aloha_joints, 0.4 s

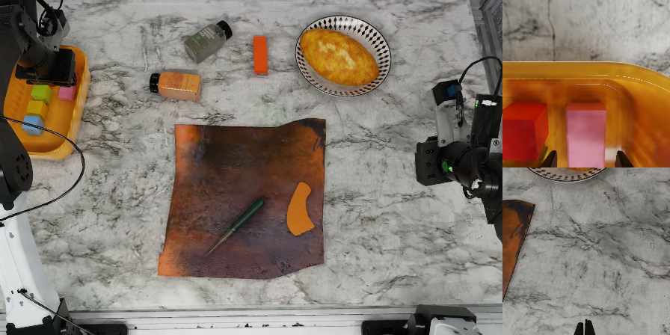R joints -4 65 55 -47 -8 -11, 295 -300 178, 55 9 -83, 17 -98 0, 0. L joints 9 139 121 -60 3 14, 517 373 42, 22 -3 -98, -10 -100 1, 38. Camera 4 3 863, 36 -2 -93, -1 -100 2
[0.156, 2.425, 2.106, -1.044, 0.057, 0.240, 0.42, -0.076, 1.135, 0.966, -0.819, -0.145, -0.198, 0.00]

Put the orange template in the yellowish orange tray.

[0.086, 2.248, 2.083, -1.109, 0.040, 0.155, 0.44, -0.076, 1.135, 0.966, -0.819, -0.145, -0.198, 0.00]
